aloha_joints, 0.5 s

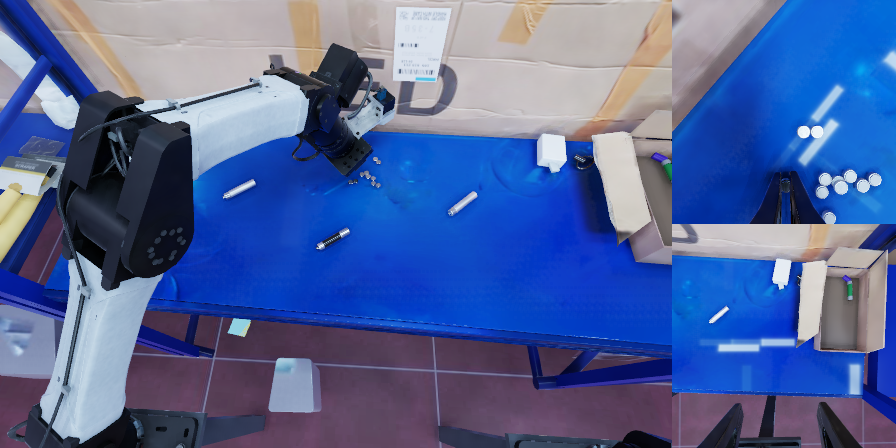R joints -12 77 98 -84 -5 -12, 275 -356 306, 45 -1 -89, 0 -100 1, 55. L joints -30 139 112 -38 8 19, 479 9 14, 29 -32 -90, -77 -64 -1, 8. Camera 60 4 556, 46 6 -89, 6 -100 -4
[-0.521, 2.433, 1.952, -0.665, 0.142, 0.323, 0.09, -0.218, 1.351, 1.705, -1.469, -0.083, -0.207, 0.58]

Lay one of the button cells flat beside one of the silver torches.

[-0.484, 2.113, 1.745, -0.670, 0.120, 0.240, 0.05, 0.014, 1.400, 1.592, -1.305, -0.027, -0.089, 0.19]
